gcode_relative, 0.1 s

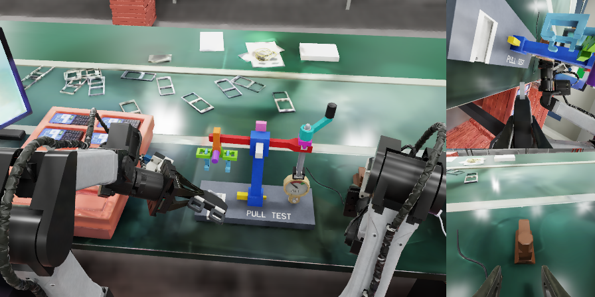R 426 -315 47, 94 -10 -33, -10 -99 0, 44. L 286 67 133, 28 -82 -50, 28 -42 86, 18. Camera -262 -45 730, 76 8 -64, 10 -99 0

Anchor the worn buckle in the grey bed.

T1 G91 G1 X0.0 Y0.0 Z0.0 A0.0 B0.0 C0.0 S44.0
T2 G91 G1 X1.3 Y0.2 Z-0.8 A-0.4 B1.1 C0.5 S0.0
